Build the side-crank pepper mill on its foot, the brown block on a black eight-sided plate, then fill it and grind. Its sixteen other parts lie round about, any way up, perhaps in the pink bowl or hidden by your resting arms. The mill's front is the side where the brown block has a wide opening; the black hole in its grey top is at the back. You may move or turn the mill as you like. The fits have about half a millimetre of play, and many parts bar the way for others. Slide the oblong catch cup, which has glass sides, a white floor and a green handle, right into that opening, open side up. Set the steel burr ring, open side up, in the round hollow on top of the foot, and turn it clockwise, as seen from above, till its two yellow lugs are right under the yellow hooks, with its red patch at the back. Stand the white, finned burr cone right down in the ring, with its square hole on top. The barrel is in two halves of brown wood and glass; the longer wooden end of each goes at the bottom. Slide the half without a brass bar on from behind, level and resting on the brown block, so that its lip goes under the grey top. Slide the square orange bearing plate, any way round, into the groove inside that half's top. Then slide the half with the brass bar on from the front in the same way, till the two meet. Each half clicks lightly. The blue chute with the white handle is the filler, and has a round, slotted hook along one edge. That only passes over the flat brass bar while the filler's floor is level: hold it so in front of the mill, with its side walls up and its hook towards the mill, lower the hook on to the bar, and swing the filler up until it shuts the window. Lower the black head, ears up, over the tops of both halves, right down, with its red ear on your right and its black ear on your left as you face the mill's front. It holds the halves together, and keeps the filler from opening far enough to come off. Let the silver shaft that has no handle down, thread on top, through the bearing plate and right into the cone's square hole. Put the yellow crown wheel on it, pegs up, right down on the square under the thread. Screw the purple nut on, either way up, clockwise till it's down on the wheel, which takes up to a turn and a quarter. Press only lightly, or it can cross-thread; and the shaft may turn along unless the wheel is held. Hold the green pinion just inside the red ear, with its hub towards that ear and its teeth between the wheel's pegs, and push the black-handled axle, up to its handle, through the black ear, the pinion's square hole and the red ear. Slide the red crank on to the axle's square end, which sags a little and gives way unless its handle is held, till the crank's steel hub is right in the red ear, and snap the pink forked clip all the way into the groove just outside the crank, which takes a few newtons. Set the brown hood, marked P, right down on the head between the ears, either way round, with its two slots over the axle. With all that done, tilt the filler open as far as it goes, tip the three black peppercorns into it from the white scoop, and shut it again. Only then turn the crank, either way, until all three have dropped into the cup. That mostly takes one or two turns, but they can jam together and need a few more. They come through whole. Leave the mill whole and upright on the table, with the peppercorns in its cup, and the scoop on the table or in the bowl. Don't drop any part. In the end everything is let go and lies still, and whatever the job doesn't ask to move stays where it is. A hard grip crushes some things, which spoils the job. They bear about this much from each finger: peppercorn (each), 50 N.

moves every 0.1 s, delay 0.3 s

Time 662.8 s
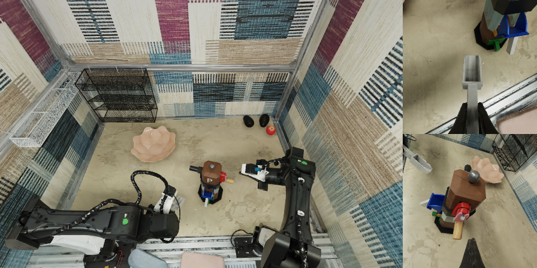C551 R533663338420548536520464591000 L467681313531579553589496454012

L518495560513528488490
L520493559514529487490
L530497556514529487490
L537502553514528488490
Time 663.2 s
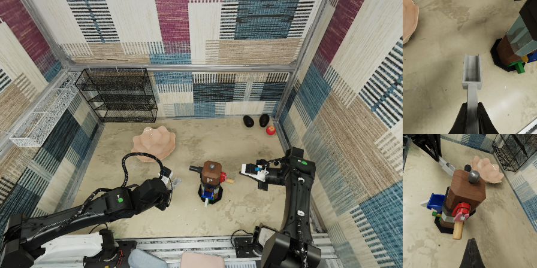C551 R533663338420548536520464591000 L461686336538574556585497447012

L548507549514525488490
L556507547514523488490
L560502550515520486490
L560495556516517485490
